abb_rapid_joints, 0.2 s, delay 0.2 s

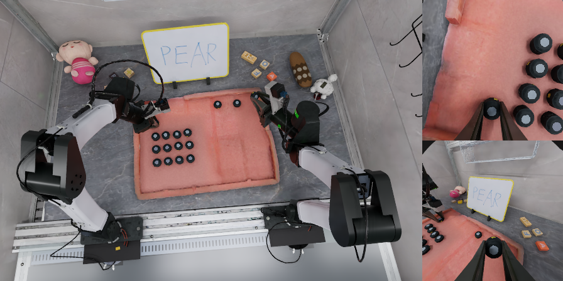R joints 1 82 26 43 -34 -7, 375 -201 159, 80 57 -20, 58 -82 -1, 28. L joints -13 111 72 -39 21 59, 368 158 27, 10 -40 -91, -96 -27 1, 28. Camera 26 -27 827, 30 -2 -95, -8 -100 0
T_ROB_R: MoveAbsJ [0.8,82.0,25.6,43.3,-33.9,-7.1], vmax, fine, tool0;
T_ROB_R: g_MoveTo 27.6;
T_ROB_L: MoveAbsJ [-13.0,111.3,71.9,-38.8,20.9,59.1], vmax, fine, tool0;
T_ROB_L: g_MoveTo 27.5;

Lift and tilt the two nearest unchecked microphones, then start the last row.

T_ROB_R: g_MoveTo 17.2;
T_ROB_L: MoveAbsJ [-13.0,111.4,72.0,-39.5,21.0,59.7], vmax, fine, tool0;
T_ROB_L: g_MoveTo 19.6;
